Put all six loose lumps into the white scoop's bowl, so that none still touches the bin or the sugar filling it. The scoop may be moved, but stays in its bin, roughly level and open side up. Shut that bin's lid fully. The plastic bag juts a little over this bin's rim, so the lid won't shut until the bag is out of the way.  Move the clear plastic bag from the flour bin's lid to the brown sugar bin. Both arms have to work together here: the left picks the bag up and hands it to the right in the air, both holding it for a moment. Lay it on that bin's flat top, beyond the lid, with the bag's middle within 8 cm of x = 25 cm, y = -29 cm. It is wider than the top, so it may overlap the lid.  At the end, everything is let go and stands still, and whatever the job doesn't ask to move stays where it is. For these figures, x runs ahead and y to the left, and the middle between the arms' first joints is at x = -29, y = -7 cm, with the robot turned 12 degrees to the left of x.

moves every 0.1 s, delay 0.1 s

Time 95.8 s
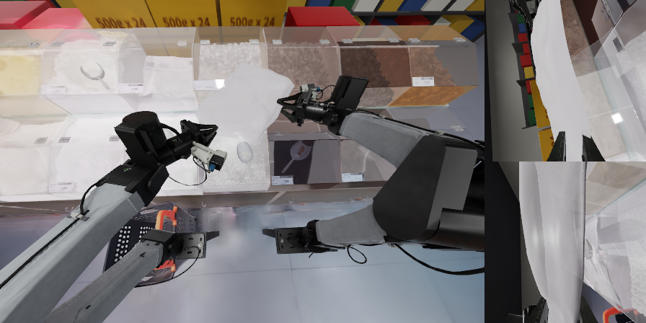C564 R533586347413520546520598496025 L483585321567528569477596483014

R500499500500500500492
R500499500500500500492
R500499500500500500492
R500499500500500500495
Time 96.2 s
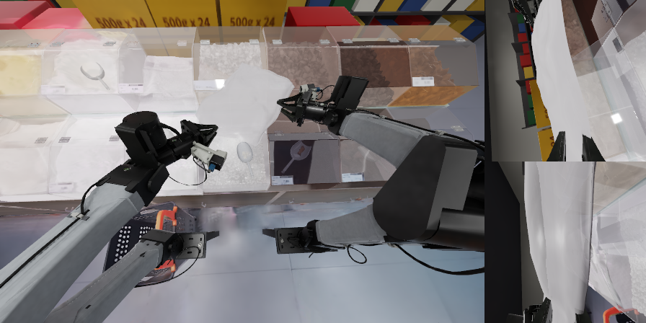C564 R533586347413520546520598495019 L483585321567528569478596482014

R500499500500500500495
R500499500500500500506
hold
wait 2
L500500499501500500536
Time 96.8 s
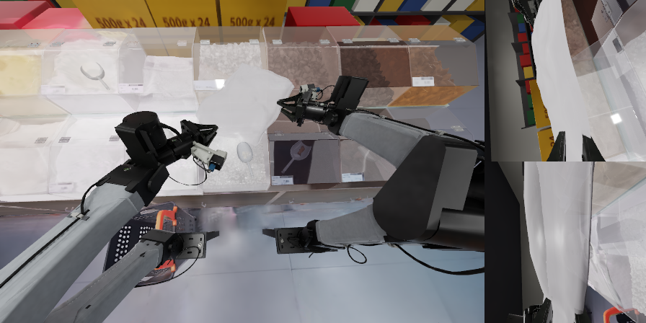C564 R533586347413520546520598495018 L483585321567528569478596482014

L500500499501500500536
L500500499500500500519
hold
hold
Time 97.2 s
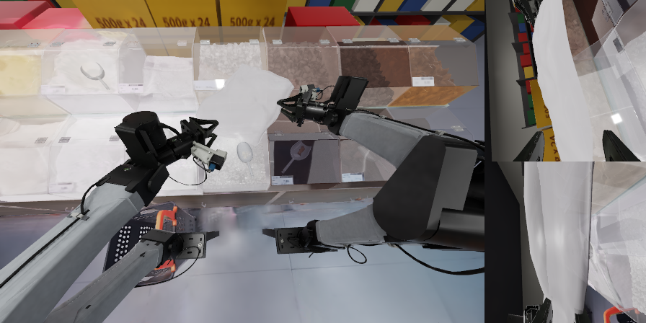C564 R533586347413520546519598494018 L483585321567528569478596483049

hold
L490497489
L479494479
L476491476
R514496496501504500500 L480494481499501498500
R529493491500509501500 L483500487496502497500
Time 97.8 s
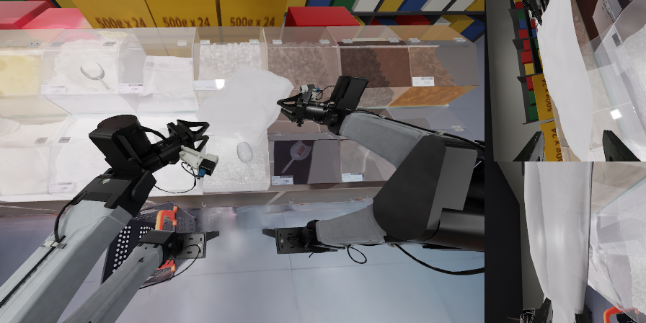C564 R533586347413520546519598494018 L476581315565527570479596482049

R540491487500512501500 L482502489494501495500
R531490488500510501500 L489500493496502496500
R529491487499510502500 L491497498496502493500
R532495485498511503500 L490499504493501491500
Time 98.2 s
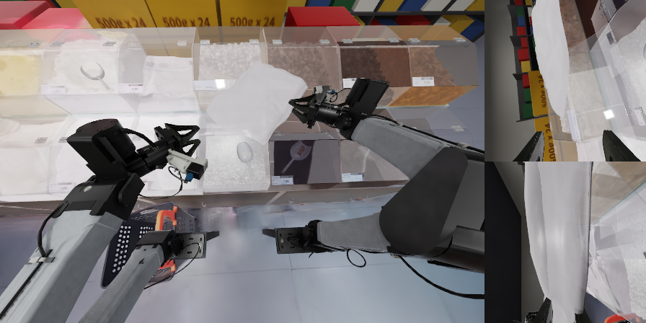C564 R543584344419519555519598494018 L470582312566528570483596478049

R542495484497514503500 L486500508489499488500
R530495488498510502500 L491497507491500490500
R528497486499509502500 L491494508491500489500
R532500484498511503500 L489493510491499488500
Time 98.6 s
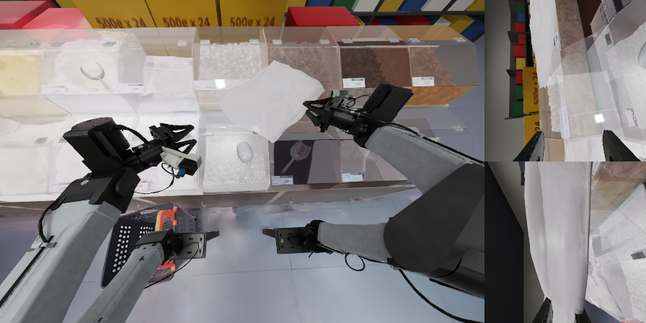C564 R554583341426519564516598490018 L467583314567528568491595470049

R540502482498514503500 L486495512488498486500
R540503481499515503500 L485496513487498485500
R539506481499515503500 L485495513487498484500
R537509482498515503500 L486496512487498484500
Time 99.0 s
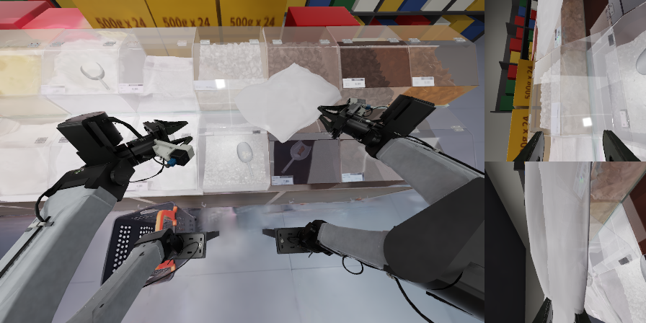C564 R567584337436518575513598487018 L462583318568528568503591459049

R536514483498516503500 L486496512487498484500
R535519483499517502500 L486496514487498483500
R532521484498517503500 L486496514487498484500
R530526485497517503500 L487497514487498484500
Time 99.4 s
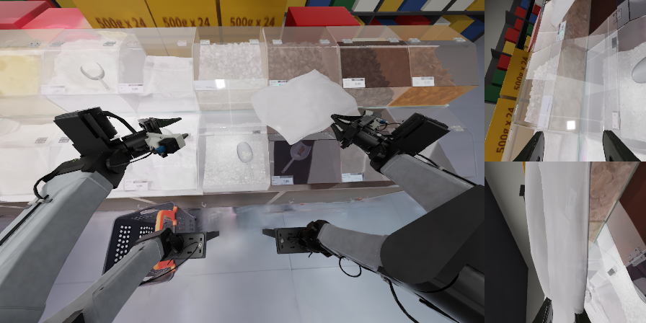C564 R579589332449517584510598486018 L458584322570527566517584448049

R530529486498517503500 L487496514488498485500
R530532487498517503500 L487498514488498485500
R527539489497516504500 L487498515488498485500
R525546492495516506500 L487499516488498484500
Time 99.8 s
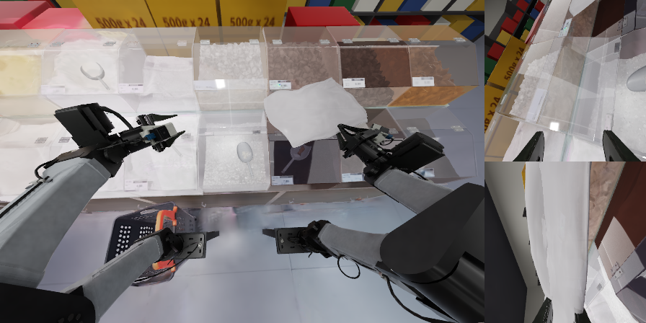C564 R588596328463515592510599487018 L454585325572526565530573438049

R524549493495515506500 L487499517488498484500
R521550496495513506500 L488500517487497484500
R518551498496512506500 L488501517486497485500
R515551500496510505500 L488501517486497485500
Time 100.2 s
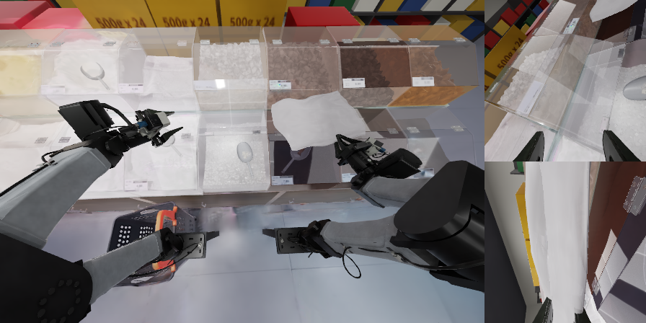C564 R594609328474515595508599486018 L451587330573524564541560432049

R512552503495509506500 L487504521485497483500
R510550506495508505500 L488507523483496481500
R506535504496506505500 L490505517486497484500
R503524506496504504500 L491506518484497483500
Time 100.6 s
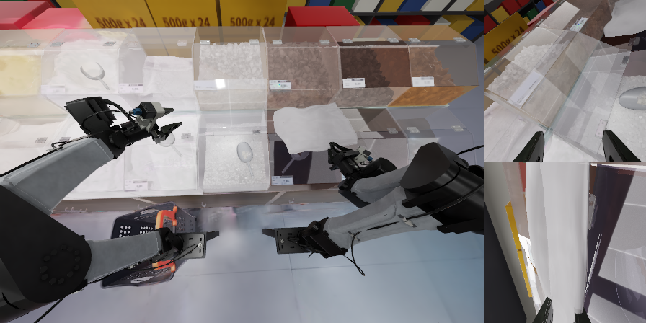C564 R597626329481518597503598483018 L448590337574522563552541425049

R504514510498503502500 L491507523483497482500
R504512514 L491512528481496480500
R504511515 L493516529478496479500
R504507510499503500518 L497517529477497478505
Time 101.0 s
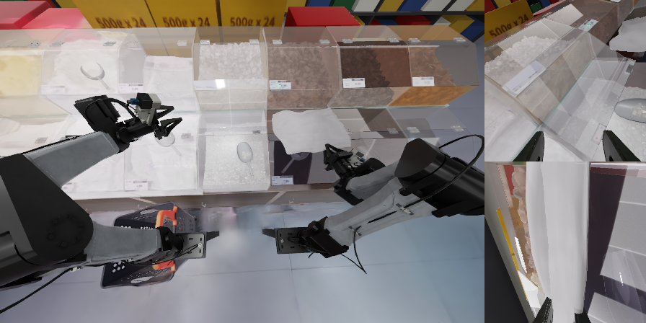C564 R597630332481519596502598481018 L446592343575520564559524423049

R504504505499503501518 L499517530477497478505
R505502501499502500513 L503519531477497477500
R504502499498502500500 L505521531476498477500
R504503493497502500508 L505523532475498477500
